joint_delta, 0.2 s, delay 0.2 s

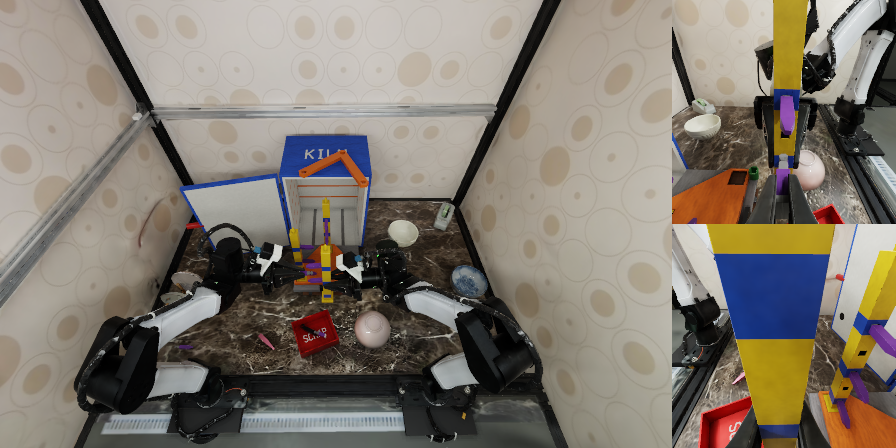R joints 28 81 37 22 -60 -20, 236 -17 204, 1 99 -17, 100 -1 0, 22. L joints -19 75 34 30 71 10, 238 59 247, 0 -100 -5, -100 0 2, 9. Camera -145 -36 907, 64 0 -77, -1 -100 0

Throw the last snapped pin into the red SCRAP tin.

R500500500500500500478 L507498502488508515491
